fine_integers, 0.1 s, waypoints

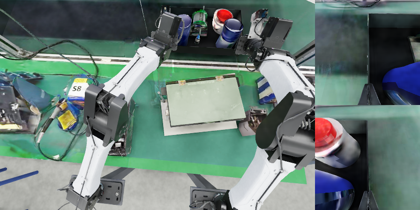R 637 -319 67, 76 1 -65, -1 -100 -2, 3. L 640 10 73, 77 1 -64, 0 -100 -1, 3. Camera 186 -17 626, 25 6 -97, 8 -100 -4
63694,-31914,6717,-28392,178,-13182,267,63957,963,7256,-28309,38,-13290,276

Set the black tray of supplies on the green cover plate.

64353,-31623,7249,-28297,-143,-13618,0,64795,639,8400,-28345,-610,-14059,0
